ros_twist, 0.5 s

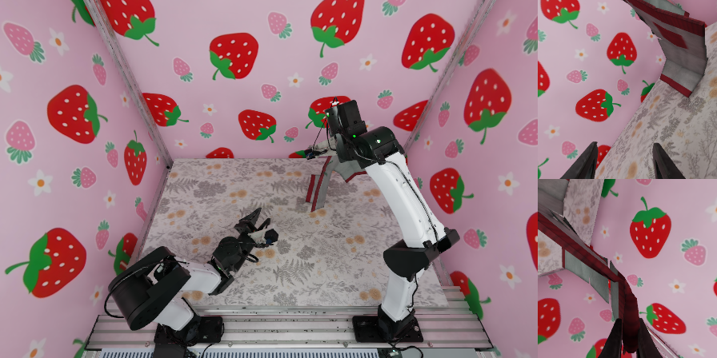R 433 -170 418, 82 -23 -53, 58 37 73, 12. L 299 75 195, 87 -50 3, -30 -57 -76, 48. Camera -127 52 896, 64 0 -77, 0 -100 -1

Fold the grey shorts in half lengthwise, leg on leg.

right_twist: {linear: {x: -0.001, y: 0.000, z: 0.000}, angular: {x: 0.00, y: 0.00, z: -0.01}}
right_gripper: {position: 0.000}
left_twist: {linear: {x: -0.001, y: 0.000, z: 0.000}, angular: {x: 0.00, y: 0.00, z: 0.00}}
left_gripper: {position: 0.047}
